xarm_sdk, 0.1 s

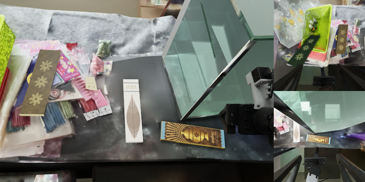R 191 -355 301, 46 -1 -89, -1 -100 0, 92. L 276 358 301, 48 0 -88, 2 -100 0, 92. Camera -11 3 830, 44 -17 -88, -6 -99 15
right.set_servo_cartesian([190.5, -355.3, 300.7, 179.7, -27.5, -0.5])
right.set_gripper_position(850)
left.set_servo_cartesian([275.7, 357.9, 301.1, 179.8, -28.4, 1.0])
left.set_gripper_position(850)

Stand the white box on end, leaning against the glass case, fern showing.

left.set_servo_cartesian([277.5, 349.6, 295.2, 179.3, -26.2, 1.0])
